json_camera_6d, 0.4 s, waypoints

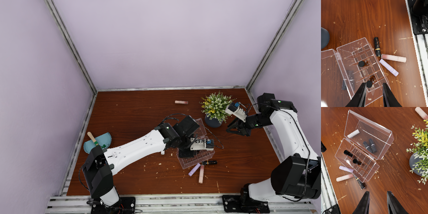R 324 100 763, -62 33 71, 49 -54 68, 26. L 155 198 732, 57 47 68, -10 86 -51, 26. Camera 868, -2 -63 -78
{"right": {"position": [0.324, 0.100, 0.763], "rotation": [-0.610, -0.773, -0.177, 0.489, -0.542, 0.683], "gripper": 0.026}, "left": {"position": [0.155, 0.198, 0.732], "rotation": [0.815, -0.221, -0.536, -0.101, 0.857, -0.506], "gripper": 0.026}}

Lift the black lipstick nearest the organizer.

{"right": {"position": [0.319, 0.098, 0.751], "rotation": [-0.593, -0.771, -0.232, 0.428, -0.546, 0.720], "gripper": 0.025}, "left": {"position": [0.202, 0.239, 0.755], "rotation": [0.925, -0.162, -0.344, 0.021, 0.926, -0.378], "gripper": 0.026}}
